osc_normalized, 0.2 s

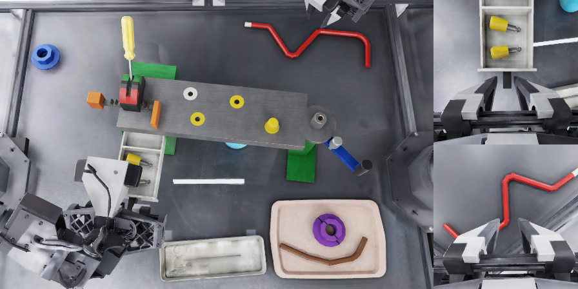R 344 -235 76, -15 14 -98, 67 74 0, 28. L -66 132 123, 43 -4 -90, -11 -99 -1, 26. Camera -151 -22 794, 29 1 -96, 0 -100 -1

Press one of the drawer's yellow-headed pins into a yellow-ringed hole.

[0.000, 0.000, 0.000, 0.000, 0.000, 0.000, 0.04, 0.004, -0.001, 0.003, 0.000, 0.000, 0.000, 0.08]
